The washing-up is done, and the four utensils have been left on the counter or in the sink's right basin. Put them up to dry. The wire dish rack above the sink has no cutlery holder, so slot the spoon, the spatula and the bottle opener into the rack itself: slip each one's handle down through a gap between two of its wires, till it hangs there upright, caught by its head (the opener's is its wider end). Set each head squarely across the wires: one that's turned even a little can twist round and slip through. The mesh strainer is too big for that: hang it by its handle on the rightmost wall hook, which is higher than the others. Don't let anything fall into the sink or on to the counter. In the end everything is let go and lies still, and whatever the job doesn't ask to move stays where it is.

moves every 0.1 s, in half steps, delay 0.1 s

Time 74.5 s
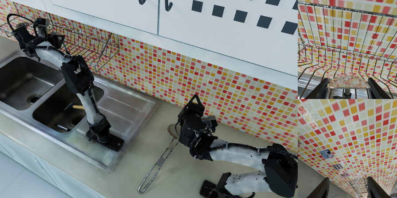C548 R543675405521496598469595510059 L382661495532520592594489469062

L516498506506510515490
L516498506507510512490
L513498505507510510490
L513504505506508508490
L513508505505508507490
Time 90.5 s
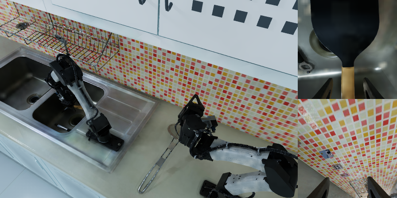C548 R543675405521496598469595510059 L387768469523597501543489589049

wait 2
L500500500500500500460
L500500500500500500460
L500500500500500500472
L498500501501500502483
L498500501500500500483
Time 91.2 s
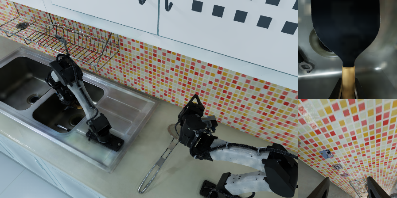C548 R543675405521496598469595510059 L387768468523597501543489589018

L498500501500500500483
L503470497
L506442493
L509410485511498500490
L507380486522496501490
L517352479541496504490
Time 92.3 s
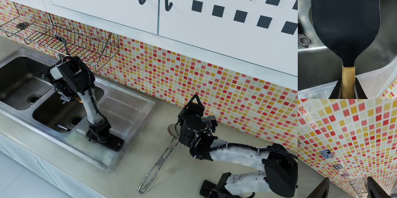C548 R543675405521496598469595510059 L399739459524594524539468586018

L587450488521514513490
L560464491515510509490
L557468490520506511490
L559472490526504515490
L575474487531504517490
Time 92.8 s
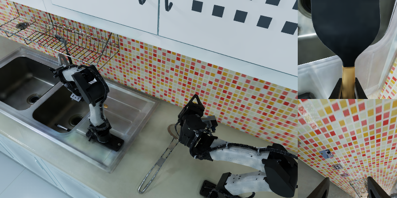C548 R543675405521496598469595510059 L416732454523593528548464580018

L550470500531502517490
L546476510538504516490
L553486512541504515490
L561490510543508514490
L561482519543512514490
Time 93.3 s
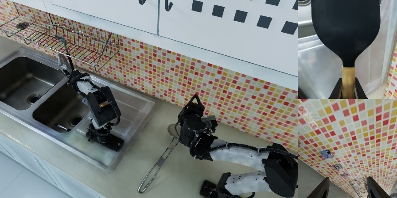C548 R543675405521496598469595510059 L433732447520591538555458572018

L558480532543516514490
L560484533538518512490
L560482528531518515490
L559474529524518516490
L539470533522510515490
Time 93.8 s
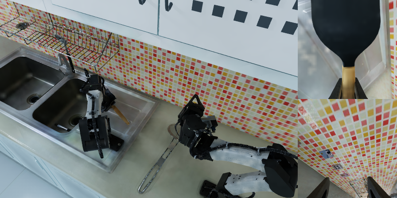C548 R543675405521496598469595510059 L451734444526587542570453554018

L536468532521506517490
L542464532520508520490
L536462537522506516490
L541460539523504518490
L543462538522502521490
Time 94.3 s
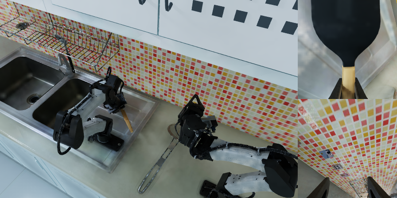C548 R543675405521496598469595510059 L462736439524592531584465540018

L552472530519508524490
L548482529519502524490
L534490529520496522490
L531492530524494520490
L528490534525494513490
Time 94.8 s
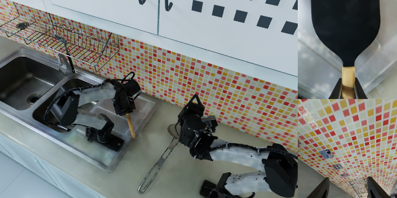C548 R543675405521496598469595510059 L469740434505597522595488529018

L527492536527494508490
L525494542528492499490
L526496545527492492490
L524500544526492489490
L519498539524494490490
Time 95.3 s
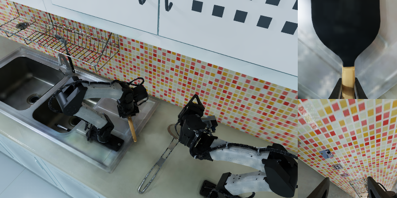C548 R543675405521496598469595510059 L471744433495597524596498529018

L515500535522496490490
L515500535522496490490
L514502533520498491490
L514504533520498491490
L514506531518498492490
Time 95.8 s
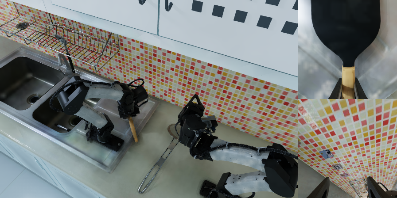C548 R543675405521496598469595510059 L471746434496597526595496530018

L513504529516498493490
L514500527516498493490
L513496525516498491490
L512494523514498492532
L512494523514498492532
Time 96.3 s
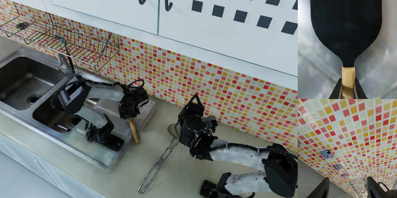C548 R543675405521496598469595510059 L472748435496596527595496530020

L512492523514498492524
L512492523514498492500
L512492523514498492500
L512492523514498492500
L512492523514498492500
L511492521513498494500
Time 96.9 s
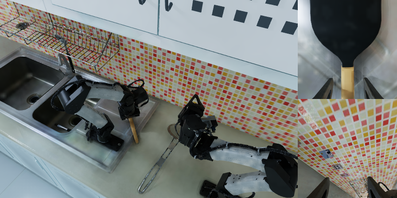C548 R543675405521496598469595510059 L472748435497596528595495530048

L508492518511498495500
L504494514509500496500
L502494510507498497500
L501494508505500498500
L501492508505500498500
